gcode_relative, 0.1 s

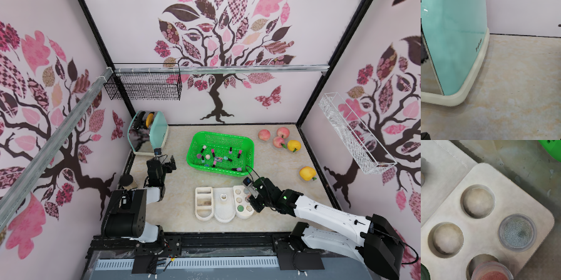R 182 -128 70, 39 32 -86, 66 -75 2, 27. L 392 323 118, 94 9 -32, 10 -100 0, 94. Camera -132 65 887, 64 0 -76, -1 -100 -1

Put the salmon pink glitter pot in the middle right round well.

T1 G91 G1 X0.1 Y0.3 Z-0.3 A0.0 B0.2 C0.0 S20.4
